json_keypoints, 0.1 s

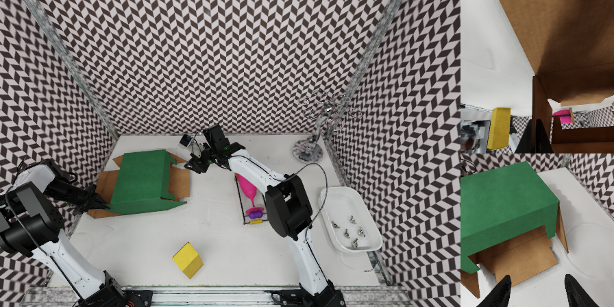R 451 112 154, 25 78 -58, 95 -31 0, 57. L 288 417 81, 0 -61 -80, 100 -8 6, 4. Camera -42 -53 797, 64 0 -77, 0 -100 -1
{"right": {"points": [420.2, 18.3, 223.0, 413.9, 123.5, 153.8, 487.6, 99.7, 154.2]}, "left": {"points": [288.0, 489.8, 176.8, 300.0, 416.2, 82.0, 276.4, 418.0, 80.5]}}

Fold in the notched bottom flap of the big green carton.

{"right": {"points": [390.3, 30.3, 214.9, 383.0, 132.6, 144.7, 446.2, 116.5, 144.9]}, "left": {"points": [283.4, 484.6, 170.9, 284.1, 410.3, 76.1, 264.2, 412.2, 76.6]}}
